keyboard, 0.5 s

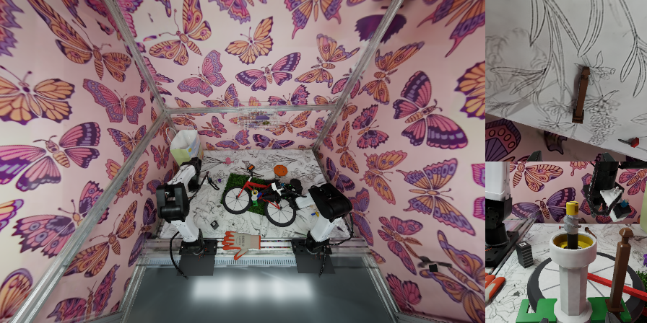R 106 737 358, -100 1 -7, -7 -1 100, 34. L -342 789 429, -36 93 -3, 37 11 -92, 38. Camera 883, -1 77 64, 100 2 0

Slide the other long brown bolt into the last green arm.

L> a13 f3 s3 k1 e1
